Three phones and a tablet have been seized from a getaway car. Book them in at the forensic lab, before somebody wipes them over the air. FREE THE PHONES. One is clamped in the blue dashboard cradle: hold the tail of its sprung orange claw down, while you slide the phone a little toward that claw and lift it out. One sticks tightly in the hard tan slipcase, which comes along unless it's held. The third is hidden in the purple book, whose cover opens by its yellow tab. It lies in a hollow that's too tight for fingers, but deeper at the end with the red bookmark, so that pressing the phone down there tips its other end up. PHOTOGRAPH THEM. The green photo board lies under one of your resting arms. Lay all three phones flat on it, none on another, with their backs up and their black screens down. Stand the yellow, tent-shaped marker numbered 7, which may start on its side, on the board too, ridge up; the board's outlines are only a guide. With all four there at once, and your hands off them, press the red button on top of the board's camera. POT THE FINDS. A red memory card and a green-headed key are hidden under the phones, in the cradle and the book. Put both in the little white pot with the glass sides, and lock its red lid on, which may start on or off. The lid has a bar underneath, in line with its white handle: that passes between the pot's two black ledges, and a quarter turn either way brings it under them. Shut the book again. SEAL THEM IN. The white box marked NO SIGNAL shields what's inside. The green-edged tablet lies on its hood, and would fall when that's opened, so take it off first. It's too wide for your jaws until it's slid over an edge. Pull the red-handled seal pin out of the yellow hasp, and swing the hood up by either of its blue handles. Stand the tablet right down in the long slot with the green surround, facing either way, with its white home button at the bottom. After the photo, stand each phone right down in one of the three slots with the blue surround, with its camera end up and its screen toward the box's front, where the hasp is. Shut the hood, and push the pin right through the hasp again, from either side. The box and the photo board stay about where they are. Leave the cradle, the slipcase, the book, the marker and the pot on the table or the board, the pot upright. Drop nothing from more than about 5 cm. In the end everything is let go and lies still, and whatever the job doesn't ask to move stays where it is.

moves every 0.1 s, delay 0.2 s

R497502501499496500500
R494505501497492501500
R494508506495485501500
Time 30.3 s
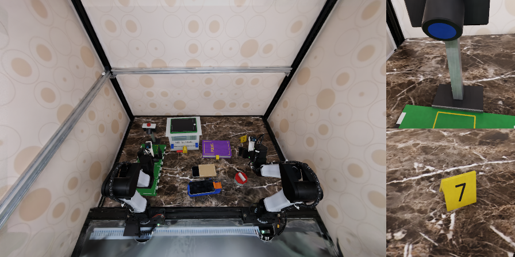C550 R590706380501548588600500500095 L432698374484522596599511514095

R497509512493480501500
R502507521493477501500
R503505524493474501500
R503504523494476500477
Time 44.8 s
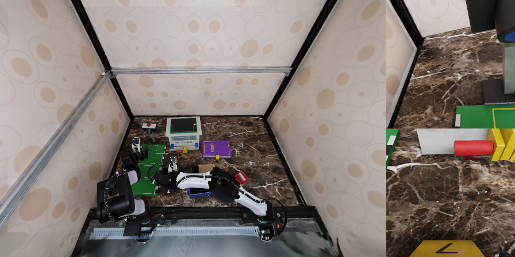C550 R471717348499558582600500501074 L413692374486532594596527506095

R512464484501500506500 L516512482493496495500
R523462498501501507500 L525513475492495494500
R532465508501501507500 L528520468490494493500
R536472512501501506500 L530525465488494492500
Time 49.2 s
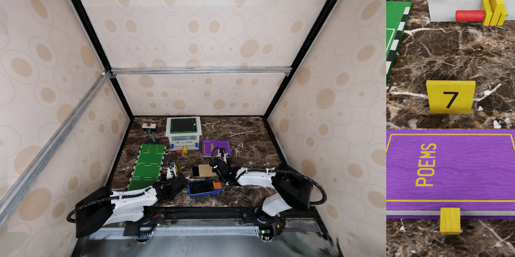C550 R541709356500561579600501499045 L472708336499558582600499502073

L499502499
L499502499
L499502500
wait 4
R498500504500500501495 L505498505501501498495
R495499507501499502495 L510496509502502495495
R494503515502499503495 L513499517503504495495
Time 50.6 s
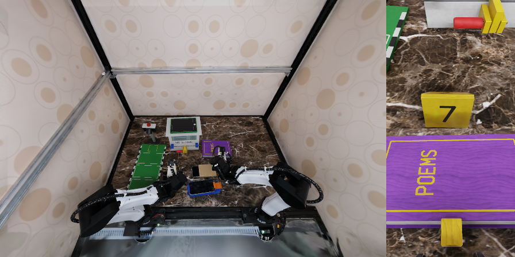C550 R541710359500561579600503498036 L472710340500556583600497502065

R494507515501499500500 L509504517502504497500
R494503512 L507504513501503498500
R494502511 L504505511500502499500
R495501511501500500500 L503505509
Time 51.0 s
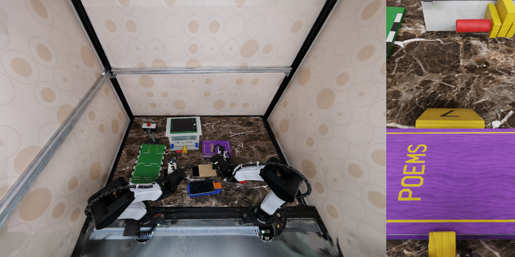C550 R542715363501562579600501498033 L472713346500556583600498501063

R496502509 L502504508500501500500
R496502508 L501505506499501500500
R496501507500500500500 L500505505
R496500507 L500504504499501500500
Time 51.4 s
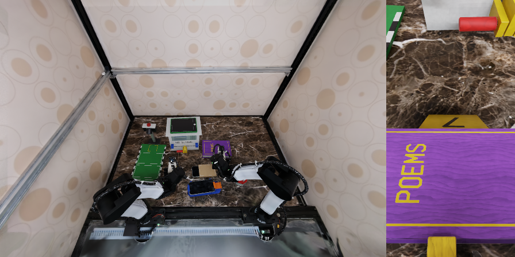C550 R542716364501562579600501498033 L471716348499557582600500501063

R496500506 L501503503499501500500
R496501506500500500495 L502503502
R496501506500500500495 L502502502
R497500505500500500495 L502502502
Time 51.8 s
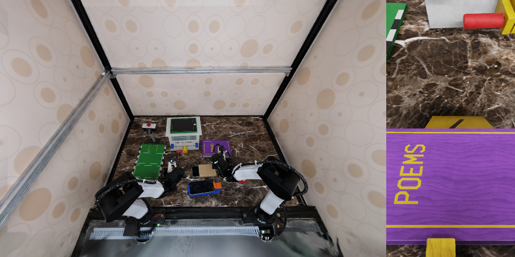C550 R542716364501562579600501498031 L470717348498557582600501502063

R498500503500500500495 L502501502
R499500501500500500495 L502501502499501499495
R499500500500500500495 L503501502499501499495
R500501500500500500495 L503500501500501499495
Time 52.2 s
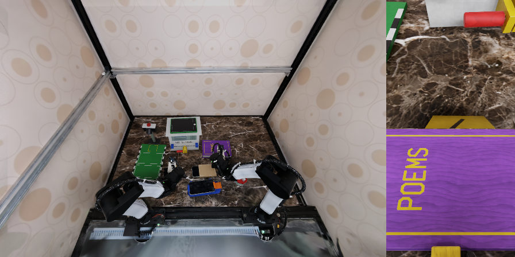C550 R541716366501562579600501498024 L470717348498558582600501502062

R501500500500500500495 L503499501500500499495
R502500500500500499495 L502498501500500499495
R502500500500500499495 L502498501500500499495
R501500500500500499495 L502498501500500499495
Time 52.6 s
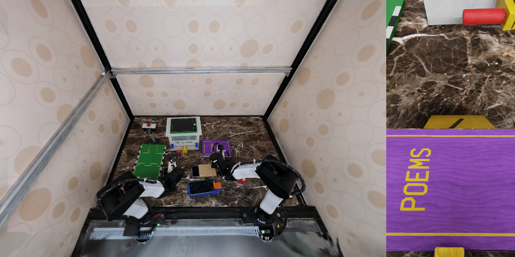C550 R541716366500562579600501498020 L470718348498558581600501501055

R502500500500500500508 L501498501501500500495
L501498501501500500495
L501498501501499500495
L501498501501499500495
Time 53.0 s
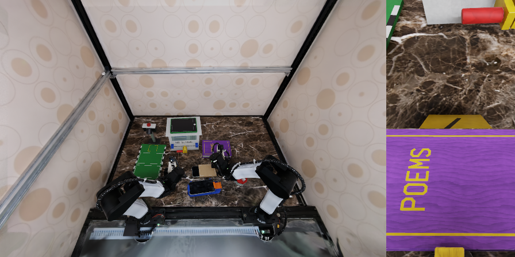C550 R541716366500562579600501498020 L470718348499559581600501501048

L501498502501499500495
L500498502501499500508
L499498502
hold
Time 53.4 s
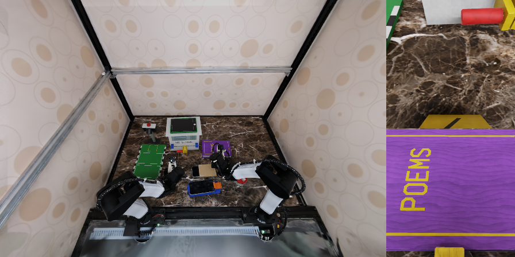C550 R541716366500562579600501499020 L471718349499558581600501501048

hold
hold
hold
hold
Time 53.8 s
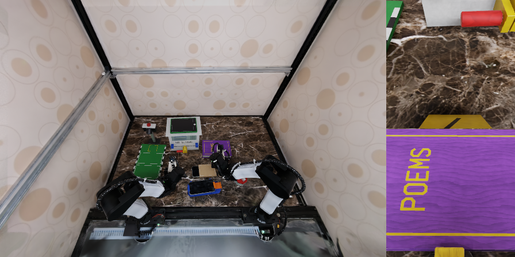C550 R541716366500562579600501499020 L471717349499558581600501501048

hold
hold
hold
hold
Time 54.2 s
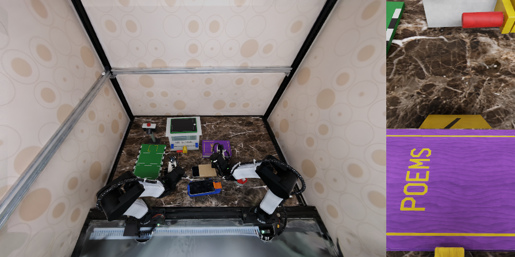C550 R541716366500562579600501499020 L470717349498558582600501501048

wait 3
L498501497498500502500
R501499499500501499500 L496502495496501503500
R502495499 L495493497497500503500
R502492500502501498500 L495482501499500501500
R502484501503501497500 L494472513504497497500
R502476503505501497500 L491469522507495494500
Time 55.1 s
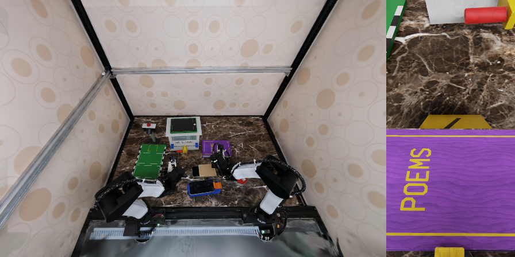C550 R541716366500562579600501499020 L470716348497559581600503502048

R502467506507501497500 L483476527507492494500
R502462509508501497500 L480480530508491494500
R501468509507501497500 L488484523507495494500
R501471510502501496500 L487486523507495494500
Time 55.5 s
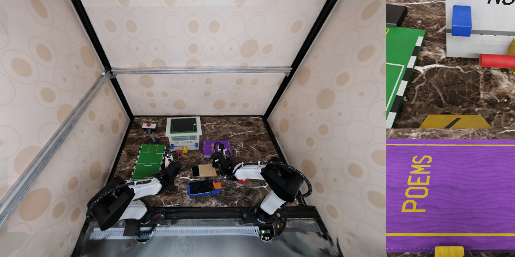C550 R542712365500561579600500500020 L465708355492554584599497511048

R502472510498500495500 L483488524507494494500
R502470511491500496500 L474488527507491494500
R502470511486500497500 L472488526507490494500
R502469513483501498500 L471488523507490493500
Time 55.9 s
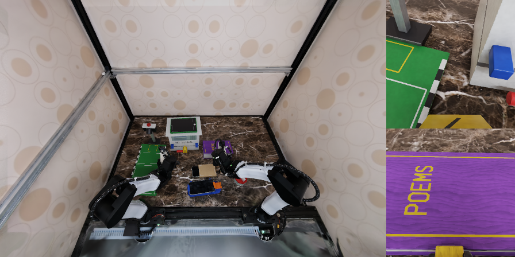C550 R542707366500564577600499501020 L457705362484550585597493523048

R502470513480501499500 L470489521506491493500
R502472514478502499500 L468493517504492494500
R503480511475501497500 L468495514503493495500
R503485512475500497500 L468499512500496496500
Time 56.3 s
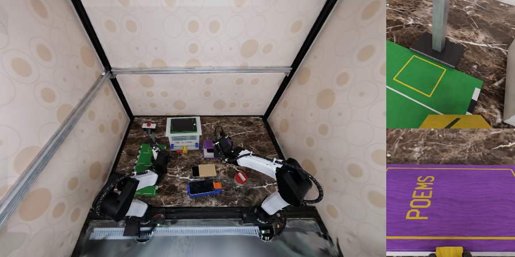C550 R543697371499576566600500501020 L445704368472547584592488537048

R502484516478500497500 L469501513499498497500
R501484524485500498500 L471503515496501500500
R500483531491501498500 L475505518494503501500
R500487527496501499500 L485504516495505501500
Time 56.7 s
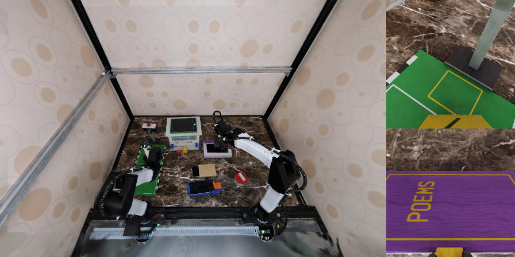C550 R542690378500588547600500500020 L431705371464549579586486548048

R500490532500501499500 L486506518494507502500
R499491537 L484509520491507504500
R499492535503500499500 L487508518493507503500
R499495540504500499500 L488506522493507504500
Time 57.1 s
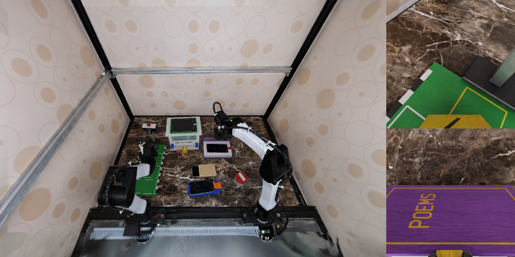C550 R542685386500591541600501500020 L423706376462553576586490550048

R498499540503500499500 L488506524494507504500
R498500536503500499500 L491504521495506503500
R498503539505500499500 L493504518497505502500
R497505536505499499500 L497503514498505501500
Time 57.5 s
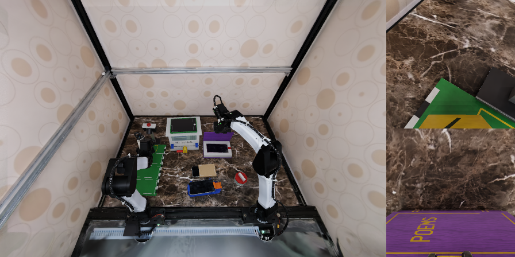C550 R543682397500590544600501498020 L417708383461556573587497549048

R496505538506500500500 L497503514499504501500
R496506537507500500500 L498504510500504501500
R496507531507500500500 L500504506501503500500
R495507529508500500500 L501503505502503500500
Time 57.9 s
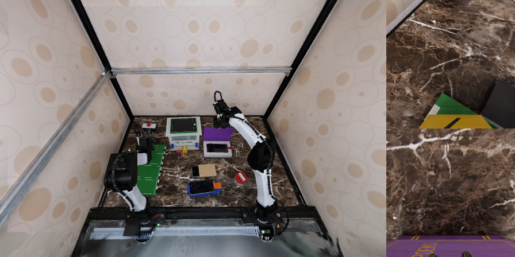C550 R543682407499588548600502498020 L414710387461557572588500548048

R495507528508500500500 L501501506503503499500
R495506526507500499500 L501500506503503499500
R496507523506500499500 L501501504503503499500
R496508521505500499500 L501503504503503499500
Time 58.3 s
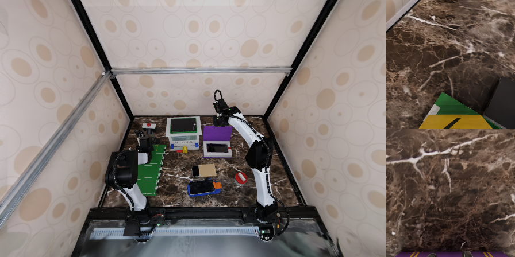C550 R543683412499586552600502498020 L414712387461558571588501548048

R496509519504500500500 L502504503502503499500
R496509517504500500500 L502505502501503499500
R497509514 L502506500501503499500
R497509510501500499500 L502506499500503499500
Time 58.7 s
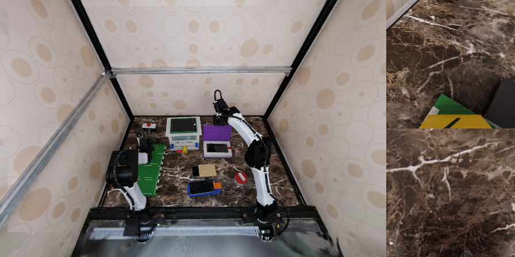C550 R543684415500584554600501498020 L414713388461558571588501548048

R497509510 L502505499
R497509509 L502504499
R497508508 L502503499500503499500
R497508507 L502503499
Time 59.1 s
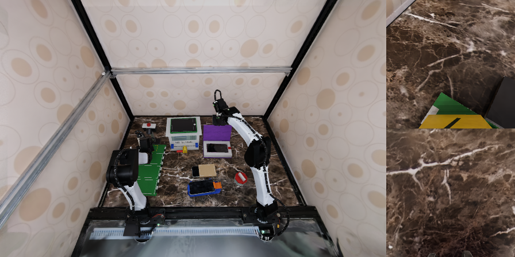C550 R543685416500584554600501499020 L414714388461558571588501548048

R497508507 L502503499
R497508507 L502503499
R497507506 L502503499
R497506504 L502503498
